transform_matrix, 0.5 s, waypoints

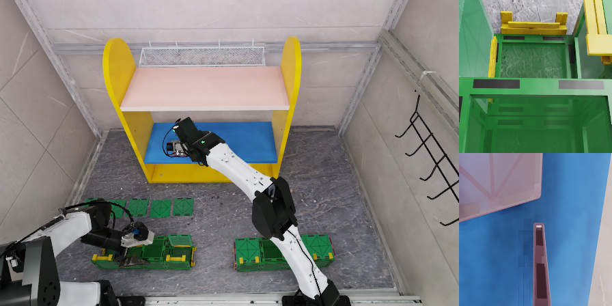R 499 46 196, 76 1 -65, 65 1 76, 6. L 160 206 78, -1 -75 -66, -100 2 0, 81. Camera -123 -52 888, 64 0 -77, -1 -100 -1
right matrix: -0.015 0.653 0.757 0.499 1.000 0.009 0.011 0.046 0.000 0.757 -0.653 0.196; gripper: 0.006
left matrix: -0.007 -1.000 -0.014 0.160 -0.663 0.015 -0.748 0.206 0.749 0.004 -0.663 0.078; gripper: 0.081

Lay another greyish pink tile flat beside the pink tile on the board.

right matrix: 0.002 0.642 0.766 0.503 1.000 0.000 -0.002 0.048 -0.002 0.766 -0.642 0.189; gripper: 0.000
left matrix: -0.004 -1.000 -0.007 0.161 -0.664 0.007 -0.748 0.205 0.748 0.002 -0.664 0.080; gripper: 0.068
